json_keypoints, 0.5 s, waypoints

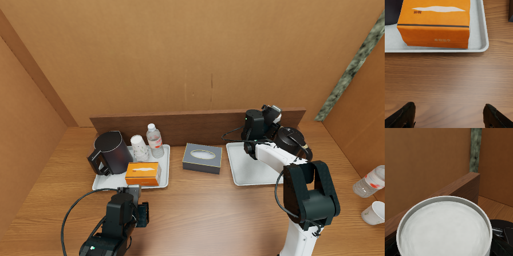R 530 -317 261, 66 -75 -12, -75 -65 -6, 59. L 216 233 153, 71 1 -70, 1 -100 0, 54. Camera -43 31 820, 69 0 -73, -2 -100 -2
{"right": {"points": [451.0, -227.4, 275.8, 559.4, -291.1, 263.8, 500.0, -342.5, 258.8]}, "left": {"points": [131.0, 232.6, 237.1, 216.8, 196.2, 152.9, 216.1, 270.3, 152.8]}}

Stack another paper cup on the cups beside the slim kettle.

{"right": {"points": [449.5, -225.0, 222.5, 552.5, -293.4, 206.6, 500.7, -337.4, 205.6]}, "left": {"points": [131.2, 232.6, 237.1, 216.9, 196.0, 152.9, 216.2, 270.3, 152.7]}}
